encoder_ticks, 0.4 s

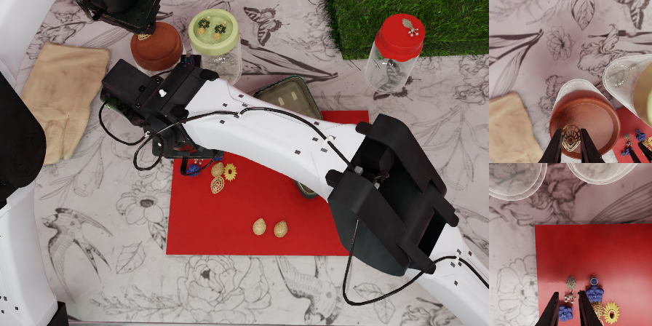R joints 58 143 127 -61 17 58, 321 125 48, 34 4 -94, 0 -100 -4, 21. L joints -12 127 120 -70 4 14, 476 202 139, 22 -11 -97, -43 -90 0, 19. Camera -1 4 720, 39 6 -92, 2 -100 -6
2706,3680,3493,1355,2237,2703,21,1914,3494,3419,1256,2090,2208,19

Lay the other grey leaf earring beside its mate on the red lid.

2709,3688,3491,1355,2250,2707,21,1914,3494,3419,1255,2090,2208,16
